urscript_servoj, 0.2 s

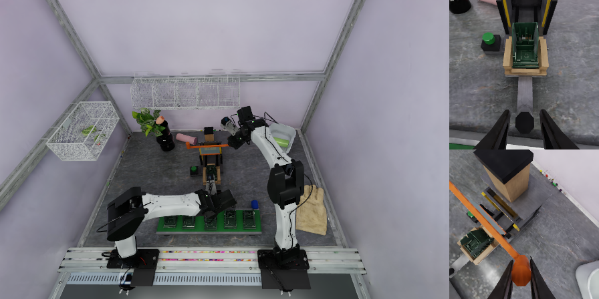R joints 17 119 114 -54 -18 -27, 475 -100 199, 37 45 -81, 76 -65 -1, 18. L joints -68 107 71 -36 -43 -65, 257 -8 83, 71 8 -70, 9 -100 -2, 41. Camera -128 -87 884, 63 2 -77, 1 -100 -2
servoj([0.3011, 2.0688, 1.9840, -0.9456, -0.3214, -0.4660]) # right
rq_move(205) # right
servoj([-1.1826, 1.8714, 1.2336, -0.6342, -0.7507, -1.1338]) # left
rq_move(140) # left

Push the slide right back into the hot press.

servoj([0.2985, 2.0529, 2.0142, -0.9517, -0.3438, -0.4631]) # right
rq_move(255) # right
rq_move(144) # left
